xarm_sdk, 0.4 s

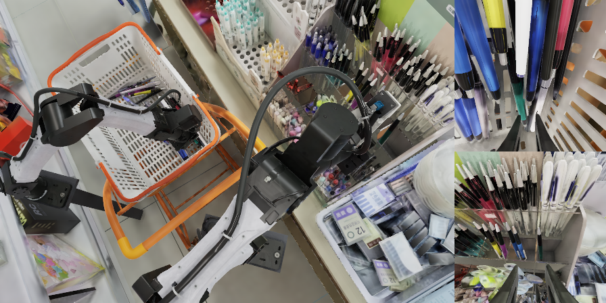R 256 -494 321, 66 -58 -49, -66 -75 -1, 29. L 300 -44 -155, 23 -16 -96, 79 -54 28, 15. Camera 1 -371 900, 25 18 -95, 26 -96 -11
right.set_servo_cartesian([256.5, -493.7, 320.7, -179.4, -61.0, -42.1])
right.set_gripper_position(270)
left.set_servo_cartesian([300.3, -44.3, -155.3, 163.7, 0.0, 55.6])
left.set_gripper_position(139)

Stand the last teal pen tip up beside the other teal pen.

right.set_servo_cartesian([256.4, -493.8, 320.7, -179.4, -61.0, -42.1])
right.set_gripper_position(279)
left.set_servo_cartesian([289.1, -36.3, -173.5, 165.8, -0.4, 55.5])
left.set_gripper_position(140)
